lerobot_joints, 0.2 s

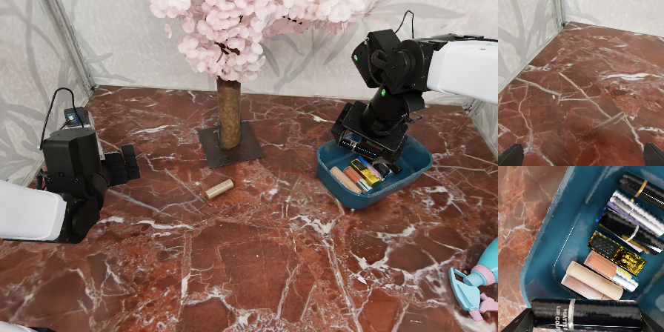R joints 21 115 96 -55 5 49, 425 -154 112, 30 2 -95, -46 -88 -16, 75. L joints 2 88 23 39 -18 -8, 378 365 91, 85 33 -41, 36 -93 -1, 96. Camera -29 45 541, 67 3 -74, 7 -100 2
{"right_j1.pos": 21.3, "right_j2.pos": 114.5, "right_j3.pos": 96.2, "right_j4.pos": -54.9, "right_j5.pos": 5.3, "right_j6.pos": 49.4, "right_grip.pos": 78, "left_j1.pos": 1.7, "left_j2.pos": 88.0, "left_j3.pos": 23.1, "left_j4.pos": 38.6, "left_j5.pos": -18.5, "left_j6.pos": -8.0, "left_grip.pos": 100}

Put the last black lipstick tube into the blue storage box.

{"right_j1.pos": 12.6, "right_j2.pos": 121.1, "right_j3.pos": 103.0, "right_j4.pos": -56.6, "right_j5.pos": 6.0, "right_j6.pos": 56.7, "right_grip.pos": 36, "left_j1.pos": 1.7, "left_j2.pos": 88.0, "left_j3.pos": 23.1, "left_j4.pos": 38.6, "left_j5.pos": -18.5, "left_j6.pos": -8.0, "left_grip.pos": 100}
